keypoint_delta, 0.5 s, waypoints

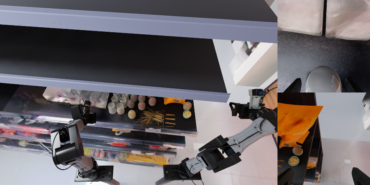R 527 668 380, -2 56 83, 100 3 1, 92. L -325 953 448, 3 80 60, 100 0 -5, 67. Camera 981, 1 83 56, 100 -1 0

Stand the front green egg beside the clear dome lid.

R500500500 L518458466505501498496501499
